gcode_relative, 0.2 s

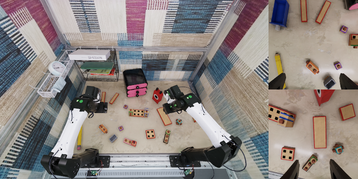R 281 -195 213, 33 8 -94, 26 -96 1, 54. L 277 276 233, 42 0 -91, 0 -100 0, 89. Camera -105 47 911, 63 -1 -78, -1 -100 1

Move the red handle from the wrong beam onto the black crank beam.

T1 G91 G1 X-15.1 Y49.0 Z-16.1 A-1.3 B3.3 C9.3 S53.6
T2 G91 G1 X0.9 Y-0.1 Z-1.1
